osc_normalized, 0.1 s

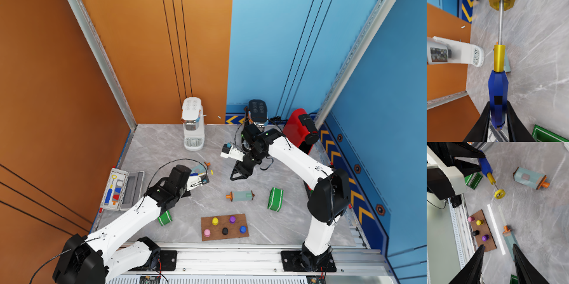R 286 -23 178, -15 56 -82, 88 -31 -37, 47. L 290 188 138, 72 -8 -69, -68 -23 -69, 25. Camera -123 59 877, 64 1 -76, 1 -100 0

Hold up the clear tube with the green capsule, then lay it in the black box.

[0.000, -0.008, -0.016, -0.029, -0.023, 0.028, 0.01, -0.011, 0.066, -0.015, -0.034, 0.054, 0.101, 1.00]
